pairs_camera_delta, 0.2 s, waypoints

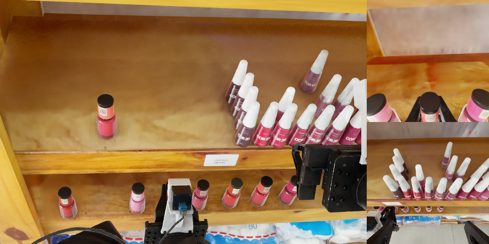R 190 37 516, -16 -31 94, 99 -1 16, 95. L -22 125 736, -11 -72 68, 99 1 17, 21. Camera 704, 11 -63 -77

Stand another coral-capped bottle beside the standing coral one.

R: position x=+0 y=+0 z=+0 | L: position x=+4 y=+3 z=-23 rotation rx=+0.1 ry=+0.3 rz=+0.1 grip=-6
